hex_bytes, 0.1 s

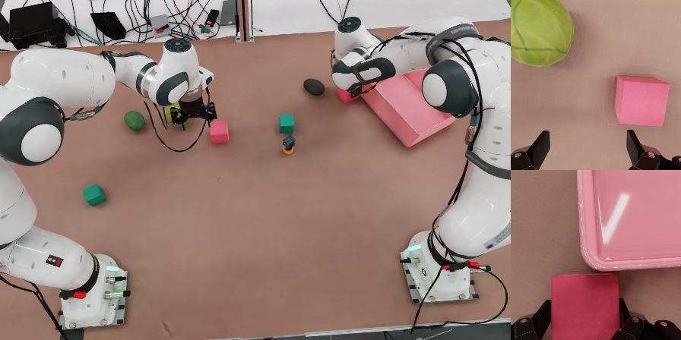R 338 1075 886, 22 97 10, 45 -1 -89, 73. L -223 1001 670, -3 100 -5, 99 3 16, 83. Camera 1115, -2 89 45, 100 2 0

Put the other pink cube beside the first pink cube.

8037FA803800800800A837A36C18117F57CC7C00F2
